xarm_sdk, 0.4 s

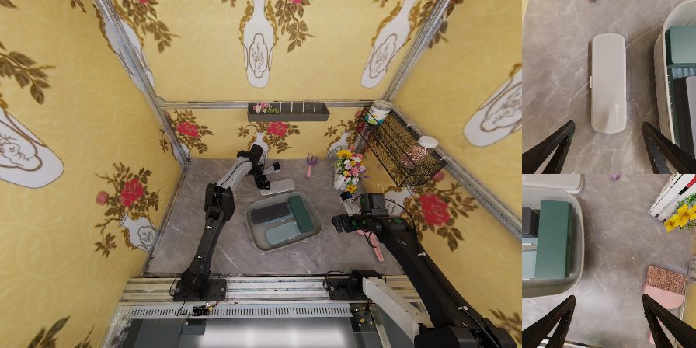R 239 -296 141, 49 8 -87, 24 -97 5, 89. L 492 31 88, 10 -47 -88, -98 -20 -1, 89. Camera -59 61 800, 65 0 -76, 0 -100 -1
right.set_servo_cartesian([239.0, -295.5, 141.3, 176.9, -29.7, 15.2])
right.set_gripper_position(845)
left.set_servo_cartesian([491.9, 31.4, 88.0, -179.3, -28.5, -78.8])
left.set_gripper_position(838)

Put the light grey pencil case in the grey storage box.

right.set_servo_cartesian([238.8, -295.4, 141.2, 177.0, -29.6, 15.3])
right.set_gripper_position(850)
left.set_servo_cartesian([490.8, 32.7, 82.8, -180.0, -27.9, -78.4])
left.set_gripper_position(846)
